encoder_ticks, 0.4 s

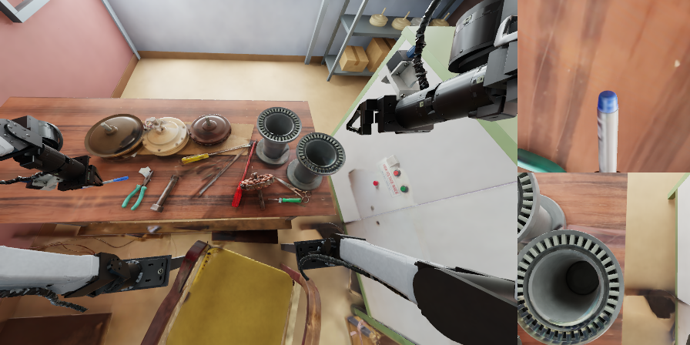R joints -13 78 99 -84 -7 -11, 279 -353 316, 46 1 -89, 0 -100 -2, 93. L joints 24 102 71 -59 -3 -80, 286 447 72, -2 6 -100, 97 24 0, 8. Camera 53 -57 588, 41 -8 -91, -9 -99 5
1903,2939,3175,1092,1971,1920,93,2323,3208,2857,1380,2013,1137,8

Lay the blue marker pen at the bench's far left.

1903,2939,3175,1092,1971,1920,93,2527,3423,3123,1309,2051,785,0
